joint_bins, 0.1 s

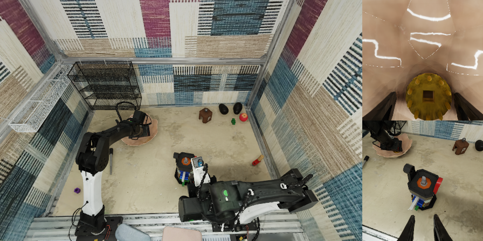R joints 98 60 66 -83 56 76, 121 -125 259, 79 22 -57, 26 -97 -2, 25. L joints -19 124 89 -28 -13 -24, 497 179 26, 48 8 -87, 15 -99 -1, 76. Camera -132 -73 893, 64 -1 -77, -3 -100 -1

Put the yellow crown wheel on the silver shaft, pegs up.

128 128 128 128 128 128 71 128 128 128 128 128 128 209
